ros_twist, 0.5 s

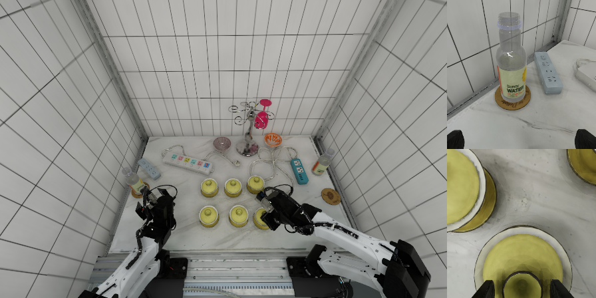R 188 -134 87, 34 31 -89, 66 -75 0, 45. L 250 381 153, 71 65 -28, 67 -74 1, 91. Camera -98 47 896, 64 1 -77, -1 -100 -1

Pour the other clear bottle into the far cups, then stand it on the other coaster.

right_twist: {linear: {x: 0.000, y: -0.001, z: 0.078}, angular: {x: -0.01, y: -0.01, z: 0.00}}
right_gripper: {position: 0.062}
left_twist: {linear: {x: 0.052, y: -0.161, z: -0.009}, angular: {x: 0.02, y: 0.41, z: -0.61}}
left_gripper: {position: 0.092}
